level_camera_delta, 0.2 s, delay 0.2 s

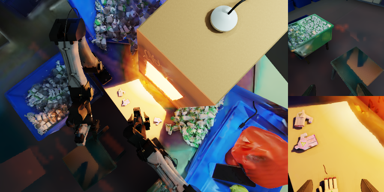R -31 913 -36, -9 71 70, 99 -2 15, 64. L -261 801 -148, 3 44 -90, -100 1 -3, 54. Camera 974, 0 100 7, 100 0 0

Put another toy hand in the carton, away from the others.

R496509478499492501501 L500500500500500500501
